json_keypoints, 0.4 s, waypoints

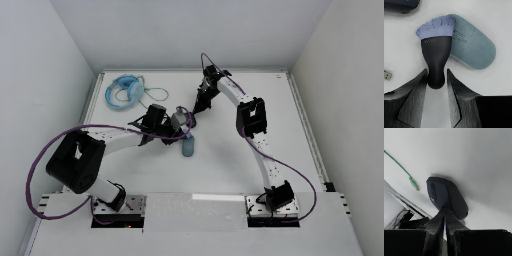R 438 7 40, -10 61 -78, -17 -79 -59, 0. L 289 87 60, 34 -62 -71, -87 -48 0, 25. Camera -110 13 856, 49 0 -87, 0 -100 0
{"right": {"points": [450.1, -67.0, 133.8, 440.1, 14.5, 45.8, 436.6, -1.2, 33.9]}, "left": {"points": [248.3, 161.5, 145.0, 269.5, 76.5, 60.0, 309.2, 98.4, 60.0]}}

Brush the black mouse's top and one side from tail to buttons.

{"right": {"points": [445.6, -65.8, 111.6, 433.3, 7.5, 16.8, 429.6, -9.2, 6.5]}, "left": {"points": [259.6, 159.5, 155.2, 295.6, 80.7, 71.6, 313.0, 90.6, 72.2]}}
